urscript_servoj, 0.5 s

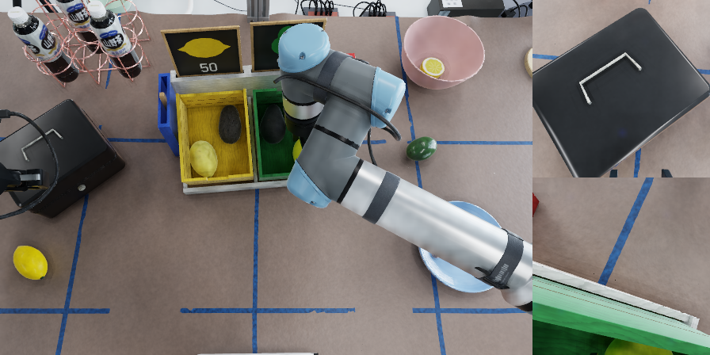R joints 40 -37 72 -99 118 121, 543 -113 67, -11 -12 -99, -91 -38 15, 71. L joints -43 -90 -125 -100 -106 -65, 426 408 178, 25 2 -97, 9 -100 0, 41. Camera 229 -12 786, 33 -2 -95, -1 -100 2
servoj([0.6959, -0.6467, 1.2595, -1.7192, 2.0549, 2.1043]) # right
rq_move(50) # right
servoj([-0.7509, -1.5752, -2.1749, -1.7394, -1.8467, -1.1398]) # left
rq_move(137) # left

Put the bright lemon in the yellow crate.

servoj([0.6928, -0.6579, 1.2567, -1.7015, 2.0539, 2.1075]) # right
rq_move(184) # right
rq_move(139) # left
